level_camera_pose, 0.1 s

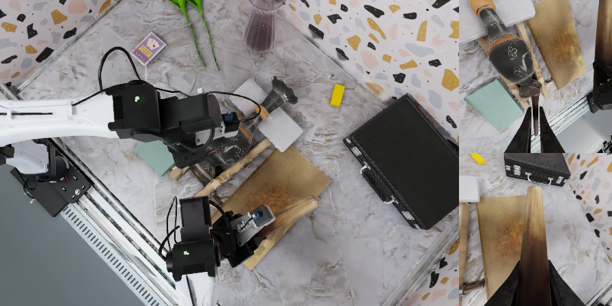R 63 745 -50, 70 69 15, 45 -27 -85, 37. L -67 709 117, 32 93 -17, 32 -28 -91, 12. Camera 872, 0 99 17, 100 0 0
R516686237570569515545473415037 L483677279532593483532472409012

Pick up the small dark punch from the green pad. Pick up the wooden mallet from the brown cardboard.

R517691245566572523547485413000 L475681285523597493557481420000
